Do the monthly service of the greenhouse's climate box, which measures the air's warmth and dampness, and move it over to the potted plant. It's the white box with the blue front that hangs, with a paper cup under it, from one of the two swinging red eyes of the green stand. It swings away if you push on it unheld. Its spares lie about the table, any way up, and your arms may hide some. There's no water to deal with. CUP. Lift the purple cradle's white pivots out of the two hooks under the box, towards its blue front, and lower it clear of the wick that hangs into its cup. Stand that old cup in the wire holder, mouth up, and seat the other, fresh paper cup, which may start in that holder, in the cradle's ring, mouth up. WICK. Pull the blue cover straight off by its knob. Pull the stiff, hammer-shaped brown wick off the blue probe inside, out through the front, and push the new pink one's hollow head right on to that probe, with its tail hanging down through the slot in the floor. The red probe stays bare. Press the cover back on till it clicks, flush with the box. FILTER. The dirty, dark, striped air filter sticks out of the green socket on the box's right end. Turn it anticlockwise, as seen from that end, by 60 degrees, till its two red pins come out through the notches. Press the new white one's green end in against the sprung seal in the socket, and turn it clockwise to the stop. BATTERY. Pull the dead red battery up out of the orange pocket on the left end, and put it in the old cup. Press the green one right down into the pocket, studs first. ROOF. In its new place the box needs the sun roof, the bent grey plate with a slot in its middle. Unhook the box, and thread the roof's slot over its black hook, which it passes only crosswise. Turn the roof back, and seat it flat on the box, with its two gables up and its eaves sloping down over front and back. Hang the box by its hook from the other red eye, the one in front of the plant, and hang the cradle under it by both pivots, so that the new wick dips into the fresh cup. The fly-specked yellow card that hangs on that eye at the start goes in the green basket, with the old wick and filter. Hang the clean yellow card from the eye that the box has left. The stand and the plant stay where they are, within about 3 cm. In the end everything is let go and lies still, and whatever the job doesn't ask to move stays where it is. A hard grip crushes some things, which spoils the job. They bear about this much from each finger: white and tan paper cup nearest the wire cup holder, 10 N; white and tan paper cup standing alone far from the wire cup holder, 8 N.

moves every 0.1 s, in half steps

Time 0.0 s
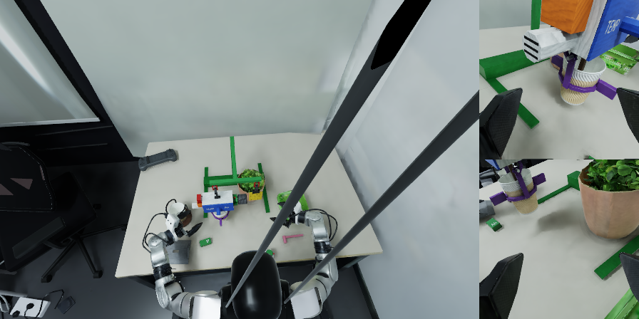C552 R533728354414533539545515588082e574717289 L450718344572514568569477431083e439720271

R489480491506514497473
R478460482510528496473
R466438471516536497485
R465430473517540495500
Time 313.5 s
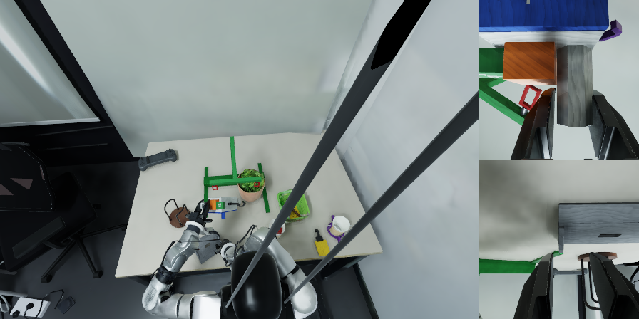C552 R474751326461573556420503440029e514678303 L467699347524504597414547519024e431708268

R501498504
hold
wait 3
R493508517504502502500
R487516530507504502500
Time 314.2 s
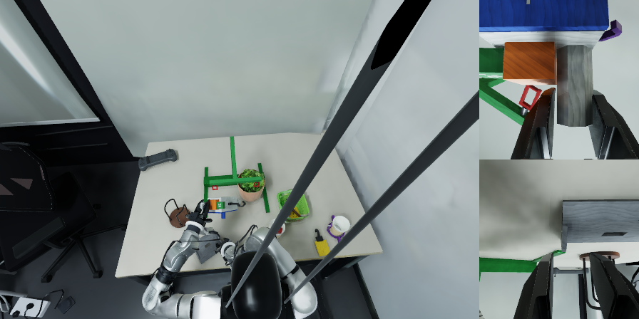C552 R473751328462572558419504442029e514678303 L467699347524504597414547519024e431708268

R484520536508506503500
R487516528507504502500
R489514521
R491514514
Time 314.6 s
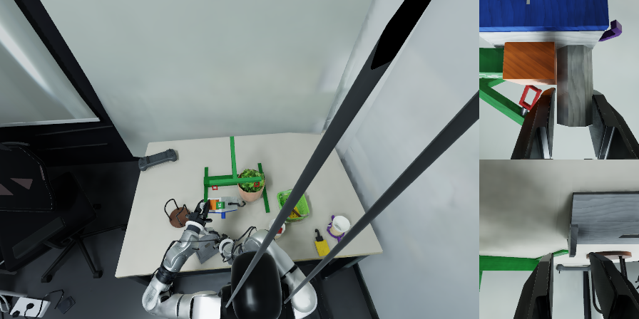C552 R472754333463570561417505444029e513683303 L467699347524504597414547519024e431708268

R491516511e508524509
R491516508e511524509
R490514509
R485510508
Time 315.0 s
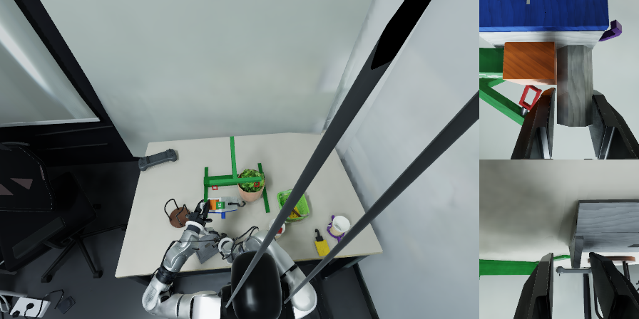C552 R470756335463570561417505444029e514687304 L467699347524504597414547519024e431708268

R488510505
R492508500
R496504498
R496504496499498501471
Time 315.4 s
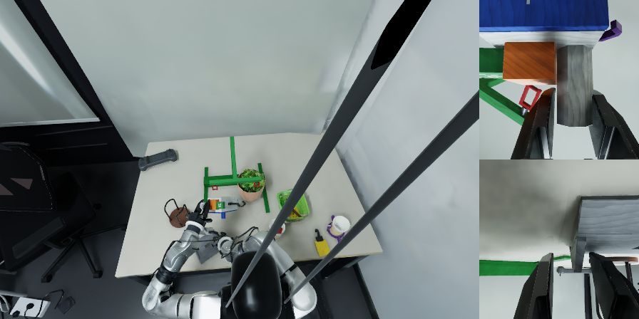C552 R470757336463569562417505444022e514688304 L467699347524504597414547519024e431708268

R497504494499498501471
R497504494499498501485
R499502496
R499502496
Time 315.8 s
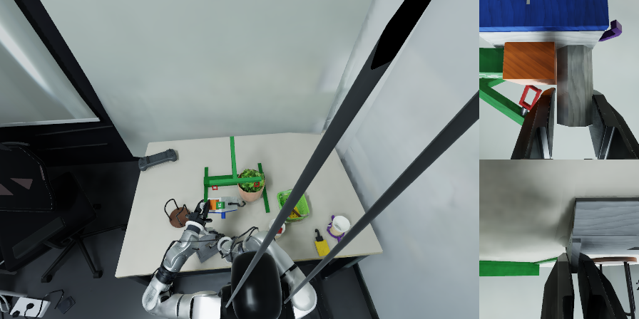C552 R469757336462569561418505444005e514687304 L467699347524504597414547519024e431708268

R499502496
R499502496
hold
R500502497
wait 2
R502472493501498501496
R504444486
R502436487
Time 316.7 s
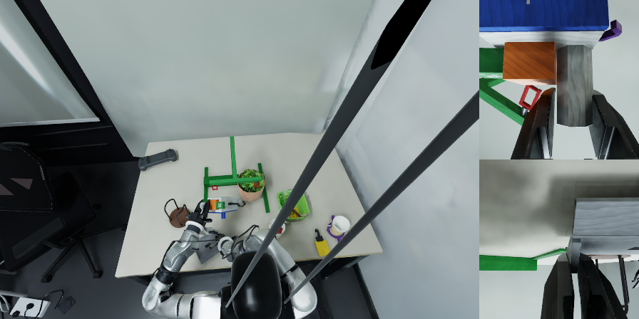C552 R470752335461569561419505442005e515683304 L467699347524504597414547519024e431708268

R507450466504492507496
R514462444507486510496
R518460430511480512496
R512470451509488510496e503488500
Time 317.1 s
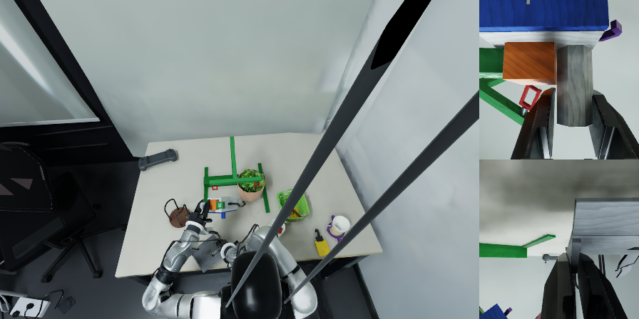C552 R472746325452565559424503435005e515677304 L467699347524504597414547519024e431708268

R514466455502486514496e514486506
R508456449498478518496
R510454451496478517496
R509448457499474520496
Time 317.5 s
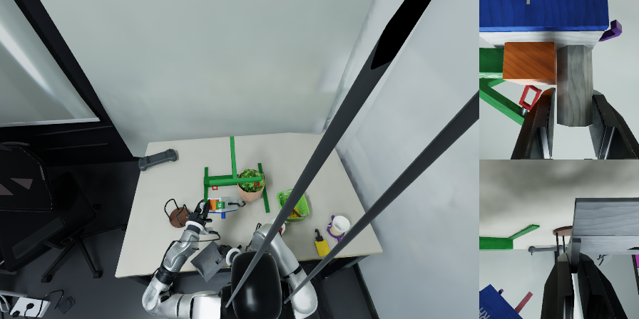C552 R473739317440561552432496427005e518674304 L467699347524504597414547519024e431708268

R512438465499470523496
R517430477503468524496
R521434484506470522496
R530438497512470519496
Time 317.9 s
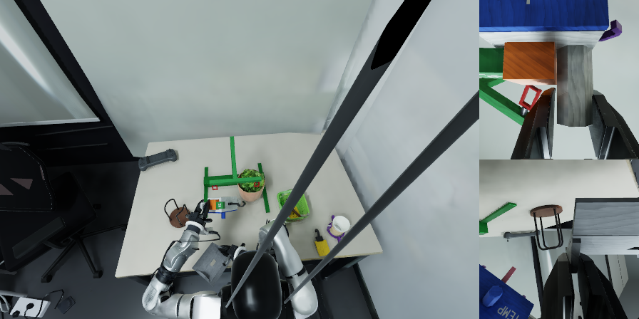C552 R475727313424551541448489416005e524668305 L467699347524504597414547519024e431708268

R535436509516472518496e622476530
R547440517521472514496
R549450512524470505496
R537472505517478501496
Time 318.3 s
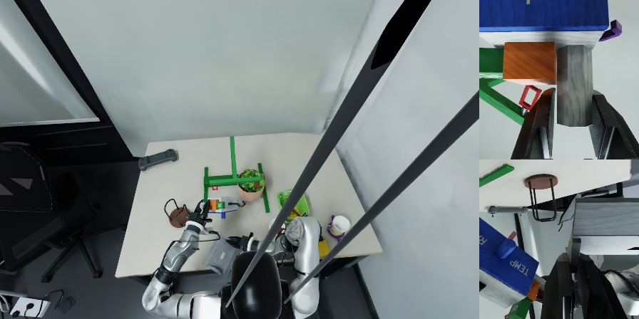C552 R484716318415538536459494409005e547664307 L467699347524504597414547519024e431708268

R539474508514480501496
R543466512514478501496e595492462
R540468520513486502496
R533468513510480502496
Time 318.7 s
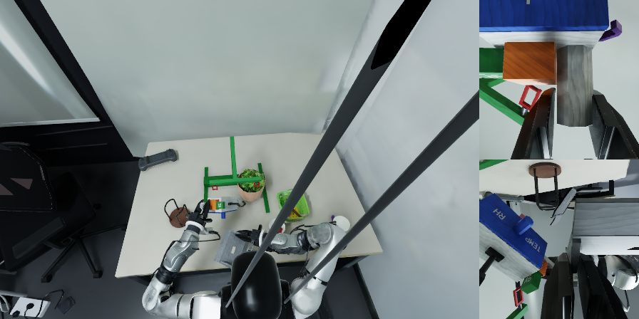C552 R492711320411535529468500405005e563662301 L467699347524504597414547519024e431708268

R536458516510476505496
R533462521510486505496
R526468523507488505496
R521464524505486506496e532514479
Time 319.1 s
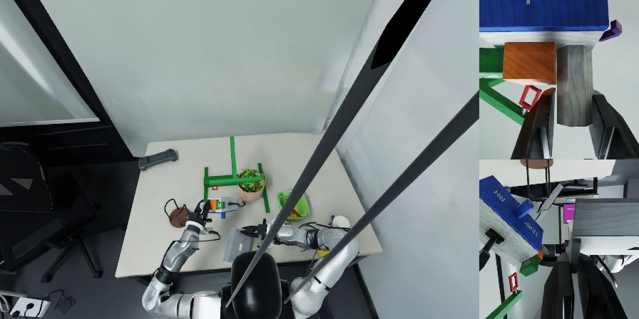C552 R497706323407532521479503402005e569662296 L467699347524504597414547519024e431708268

R524456532508488509496e534518480
R518454532508488509496
R509458527508486509496
R511460533507490510496
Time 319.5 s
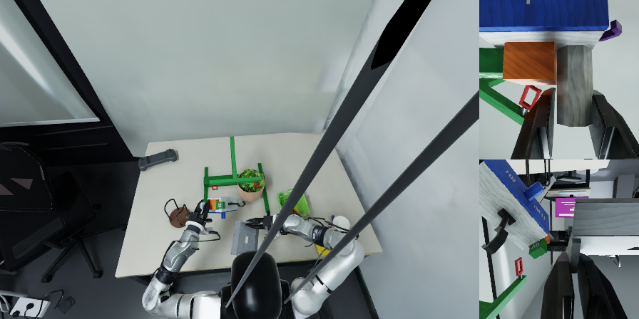C552 R501700327405528514487505401005e573664294 L467699347524504597414547519024e431708268

R509462537505492512496e507518507
R509464540505492512496e504520510
R505466541504492510496
R503464545502494511496
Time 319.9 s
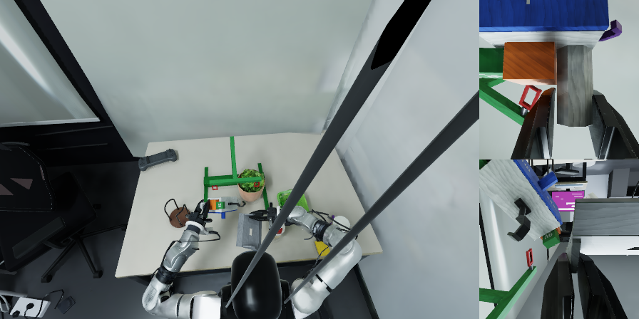C552 R504698333403524510491504400005e573667296 L467699347524504597414547519024e431708268

R501470545499496511496 L504508496488502492490
R503474548498498513496 L507518493477504486490
R503474548498500513496 L510524491467508481490
R503474548498500513496 L510524491466508480490
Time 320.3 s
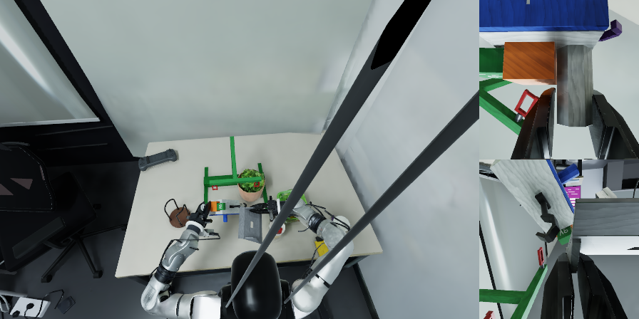C552 R505697340402521506494499400005e569670301 L468701345526515595418555514024e430706268

R503472548499500514496 L510524491466508480490
R503474548501498513496 L510526491464508478490
R505472550501498513496 L510526491464508478490
R503470548499500511496 L512528489466508480490
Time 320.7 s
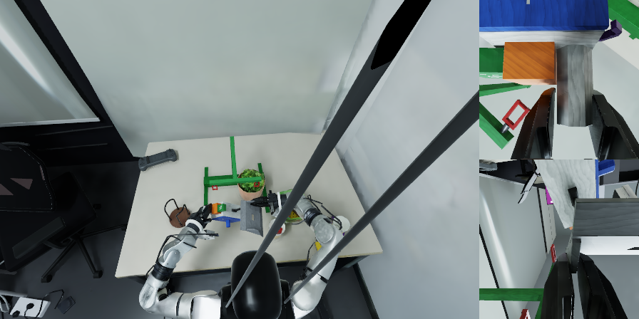C552 R506697347402517502497495400005e565673306 L470704343533529590426567505024e430703269

R504470537499502511496 L509520492477506486490
R501472531501502510496 L509518492479506489490
R501474528501502510496 L507514493482506489490
R500476527501500510496 L507514493482506489490
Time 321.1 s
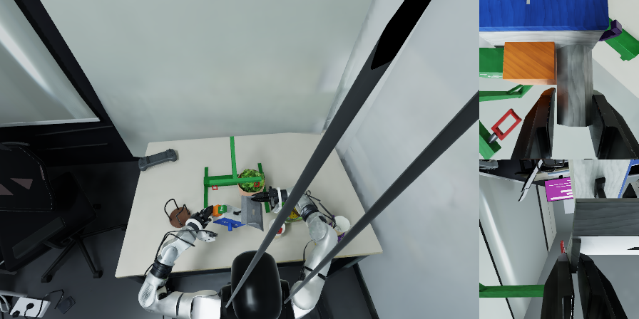C552 R506697351401515501497492400005e562676308 L471706342537537585431573499024e429702270

R502474526504502510496 L507512493483506491490
R500474518505502509496 L506508495488504495490
R501474513504502507496 L506510495485504492490
R500478508504502507496 L506514492481506488490
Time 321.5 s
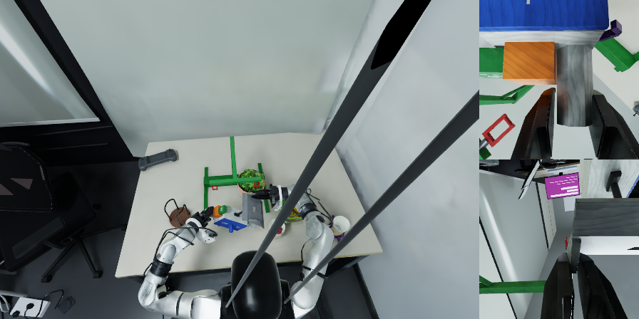C552 R507696353401514501497492400005e560678310 L472707341540542581435576494024e429701270

R497480506504502507496 L508516490477506486490
R497480506505502506496 L507512493483506491490
R496478504505502506496 L506506495492504497490
R497482506 L504502496
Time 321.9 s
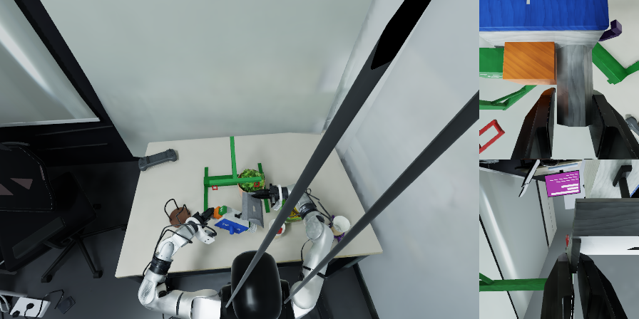C552 R507695354401512502497492400005e560678310 L472709340543546577438578488024e429701271

R497486503 L503500497
R499492501 L503500497
R499496501 L503498497
L503498497
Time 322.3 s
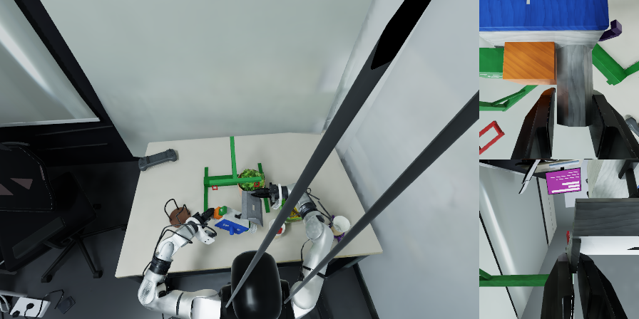C552 R506694354401511503497494400005e560677310 L472709340544547577438578488024e429701271

hold
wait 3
R496498496
R490498492503496500496
R486498488
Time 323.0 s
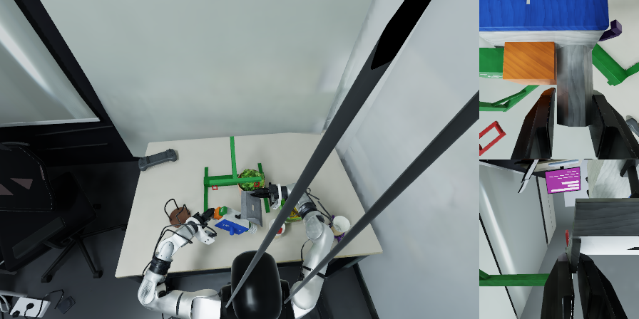C552 R505693354401510502497495400005e560677309 L472709340544547577438578489024e429700271

R485498489
R488500489503496500496
R495500494
hold
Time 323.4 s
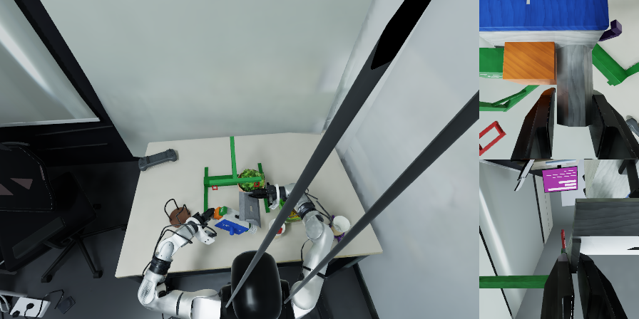C552 R504692352400510501499496400005e560676309 L472709340544547577438578489024e429700271

hold
R500504500
R500504500
R500504500
hold
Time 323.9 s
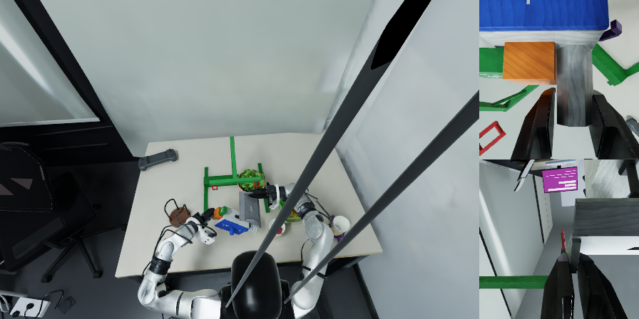C552 R504693352400510500499496400005e559677309 L472709340544547577438578489024e429700271

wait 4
R499504499
R497506497499502499496
R493510495
R490514495
R493510498
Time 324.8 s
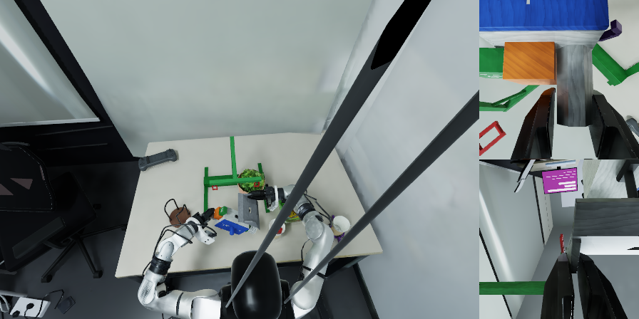C552 R502694352401510501499496400005e560677309 L472709340544547577438578489024e429700271

R493512498
R490516498
R490516498
R490516498
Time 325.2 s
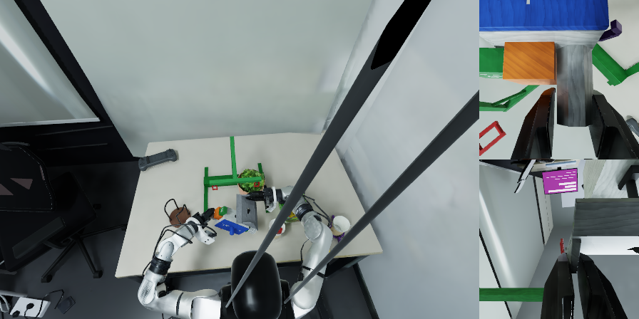C552 R501696352401510501499496400005e559678310 L472709340544547577438578489024e429700271

R492514500
R490514498
R490514498
R490514498
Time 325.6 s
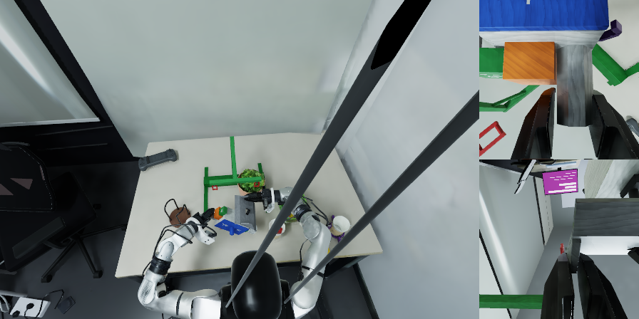C552 R499698352401510501499496400005e558679310 L473709340544547577438578489024e429700271

R492514497
R492516497
R490516498
R490514498
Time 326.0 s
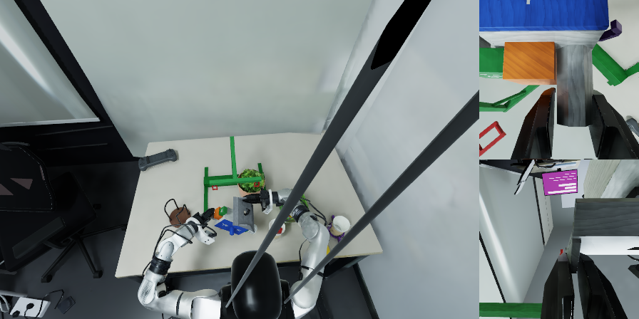C552 R498700351401510500499496400005e558680311 L473709340544547577438578489024e429700271

R490514498
R492514500
R490514498
R494508500
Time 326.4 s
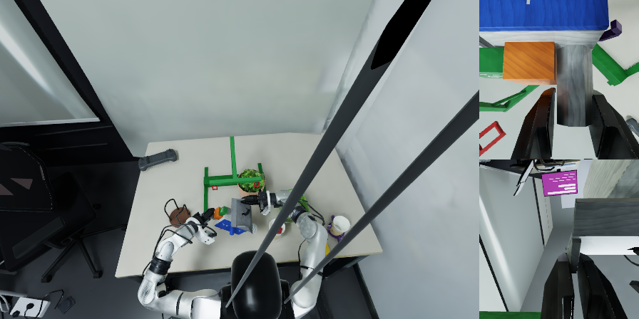C552 R496702351401510500499496400005e557681311 L472709340544547577438578489024e429700271

hold
hold
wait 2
R506508503490512498496
R510514505479522498496
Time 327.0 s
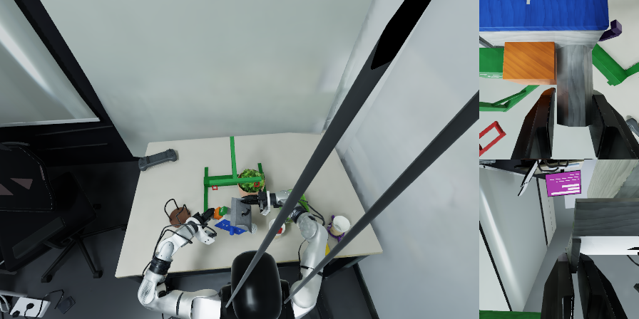C552 R496703352401511505494493400005e558681311 L472709340544547577438578489024e429700271

R514516501470530497496
R513516499470532497496
R513514496470532497496
R512516492470530497496
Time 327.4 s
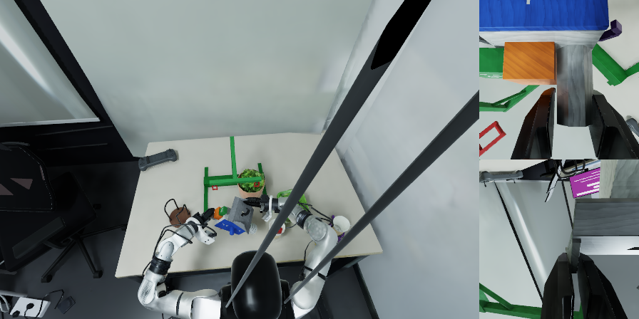C552 R499706353404516522475478406005e563676308 L472709340544547577438578489024e429700271

R513514491470530497496
R513516488470532497496
R512516486469532498496
R511516485469532498496
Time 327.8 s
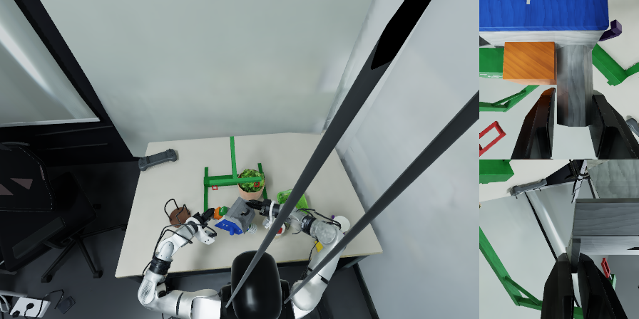C552 R502708352410522538456464418005e567673304 L472709340544547577438578489024e429700271

R511516485469530498496
R512514484470530497496
R512514481469530496496
R510514478469530496496
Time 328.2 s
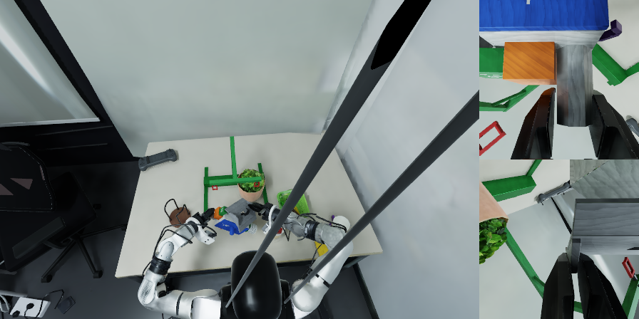C552 R505709351420532551440454435005e570670301 L472709340544547577438578489024e429700271

R508514476469530498496
R508514476469532498496
R508508476472532499496
R505504476472530499496
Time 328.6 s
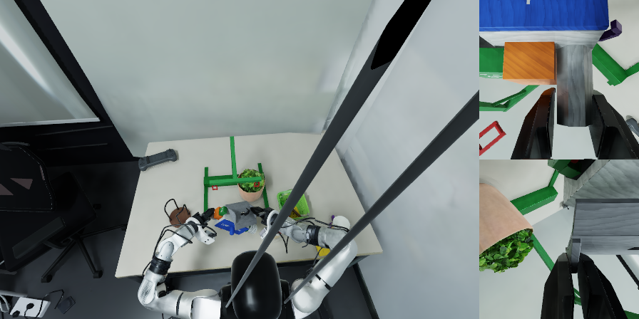C552 R507712348433543560427446457005e571667298 L472709340544547577438578489024e429700271

R504504475472530499496
R503506473472532499496
R503504473473530497496e501500499
R503502476475526499496e500500500
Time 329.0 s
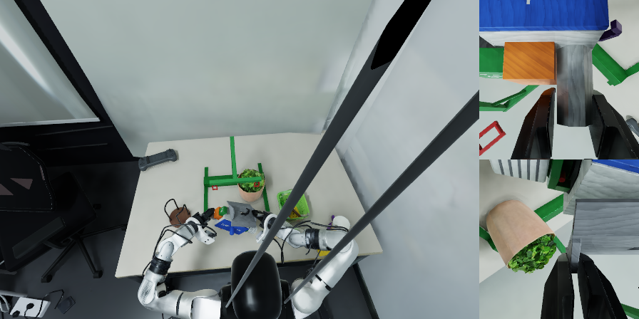C552 R509713345446555564420443482005e571666297 L472709340544547577438578489024e429700271

R498498480482518500496
R498500480483518499496
R497500479482520498496
R498500480483518499496
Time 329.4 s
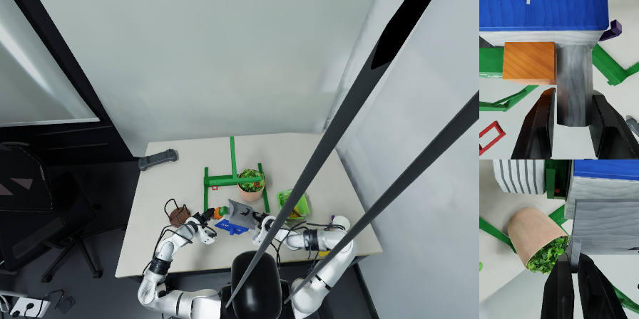C552 R510713343456563564418443500005e570665298 L472709340544547577438578489024e429700271

R498500486490510501496
R496498493
R492498494
R492498494
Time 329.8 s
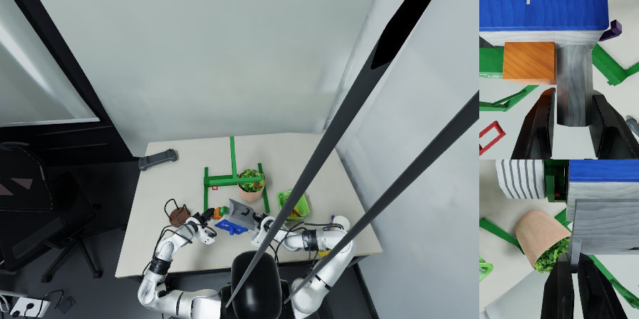C552 R510713342458565564418442505005e569665298 L472709340544547577438578489024e429700271

R493498495
R496498496
R497498497
hold
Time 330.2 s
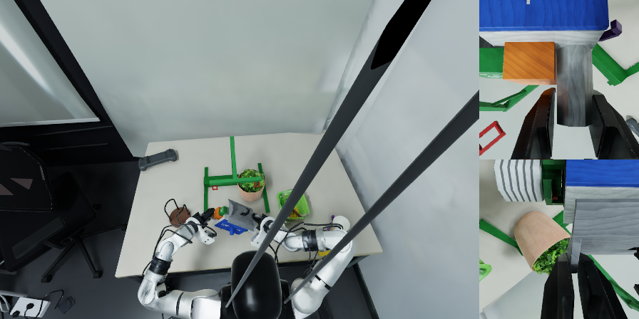C552 R510713341457565563418442504005e569665298 L472709340544547577438578489024e429700271

hold
hold
hold
R496508501501502501496
R492514500503502503496
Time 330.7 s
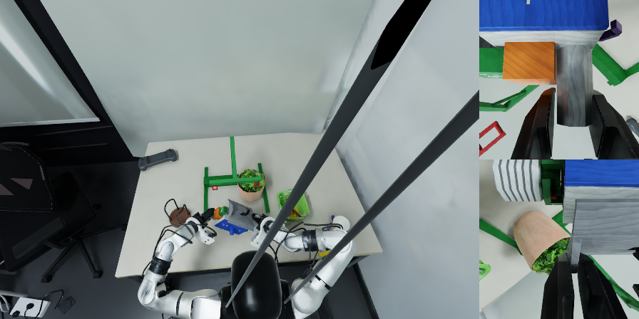C552 R509713341457564564419442504005e569665299 L472709340544547577438578489024e429700271

R491516502504502504496
R494512500
R496512501503502503496
R496516498
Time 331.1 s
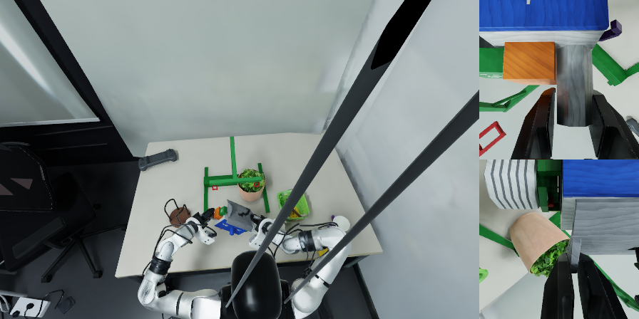C552 R508715341456562565420440503005e568666301 L473709340544547577438578489024e429700271

R494518500501502504496
R494516500
R496514498
R500510497
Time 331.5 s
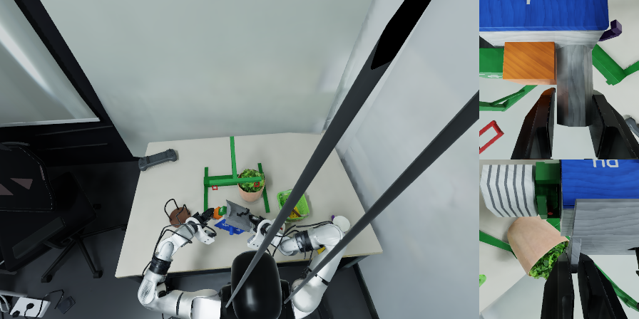C552 R506716342455559567422438502005e566668303 L472709340544547577438577488024e429700271

R502510496
R502510496
R502510496
R502510496
R502510496
R502508496
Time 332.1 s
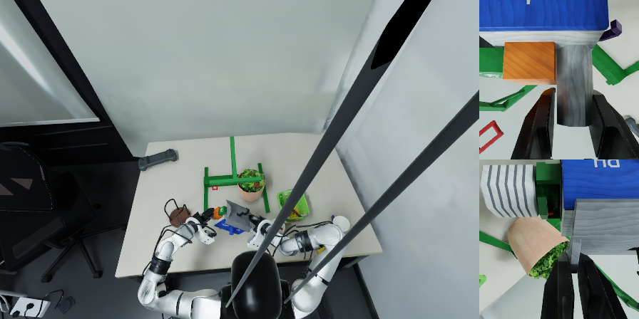C552 R506716342455559567422438502005e566668303 L472709340544547577438577488024e429700271

R503506497
R501506499
R500504497
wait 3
R499506499499500499496
R497508500497500497496
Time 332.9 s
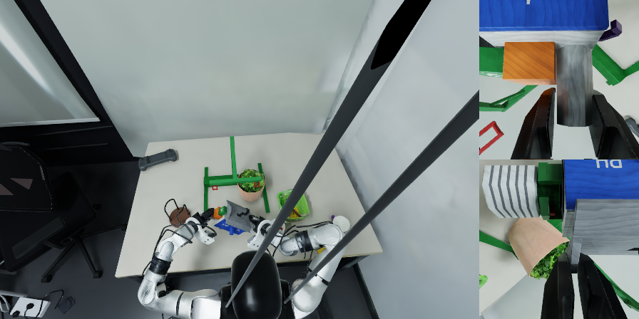C552 R507717342455560566422438503005e565668303 L472709340544547577438577488024e429700271

R496512501496502496496
R494514500496500496496
R493514501
R493514501 L503498500
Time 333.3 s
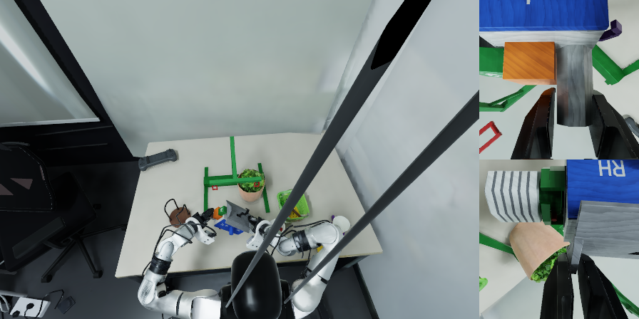C552 R505719342456561566420439503006e564669305 L472709340543548577438577487024e429700271

R493512501 L503498500
R493512501 L503498500
R493512501 L503496500
R493506501
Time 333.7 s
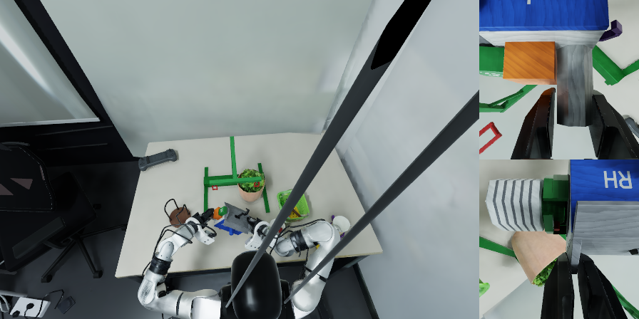C552 R504721341457562566420440504005e562670306 L472710340543548577437577487024e429700271

R494502500
R500500500 L503496500
L503496500
R500500500 L503496500
R500498497 L503496500
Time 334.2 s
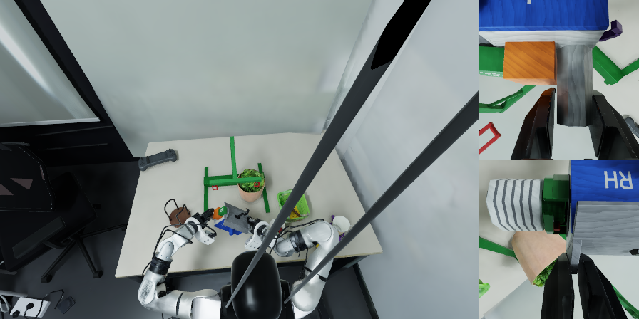C552 R504721342457562566420440504005e561670306 L472710340543548577437577487024e429700271

R500498497
R502496496
R501496499
R503494497
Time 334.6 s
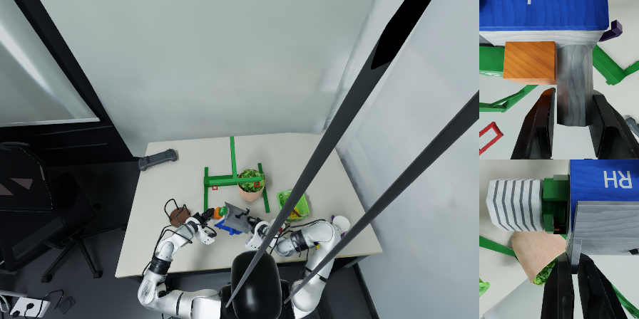C552 R505721342457562566420440504005e562670306 L472709340544547577438577488024e429700271

R500494497
R500496497
hold
hold
R499498499500500500514
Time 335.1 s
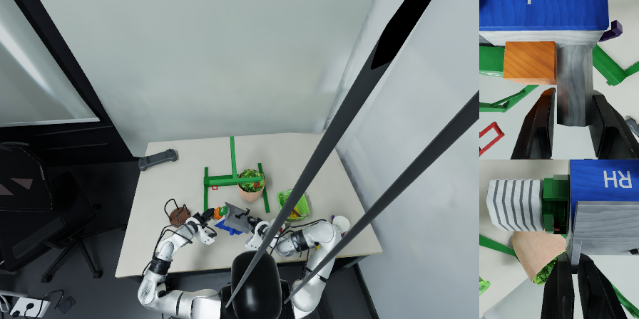C552 R505720341457562566420440504006e562669306 L472709340544547576438578488024e429700271

R499498499500500500512
R500498500500500500509
R494494500 L497504500
R494494500 L497504500
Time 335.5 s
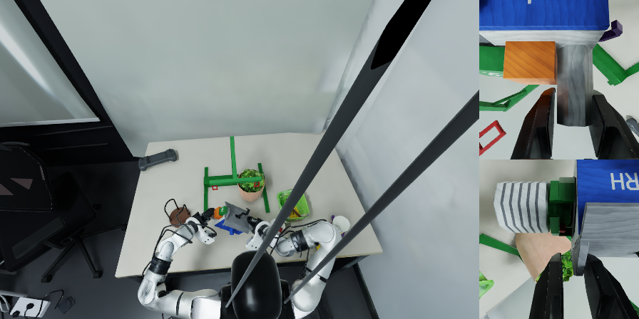C552 R506721341459563565419441506015e562669306 L472709340544546577438578489024e429700271

R494496500 L497504500
R496496498 L499504501
R497496500 L499504501
R497496500 L499504501
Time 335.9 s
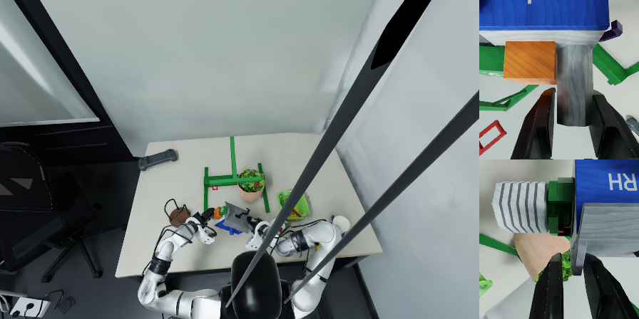C552 R505721341458563565419441505015e562669306 L472709340544547577438578489024e429700271

L497504500
hold
hold
hold
R518478481498504504500
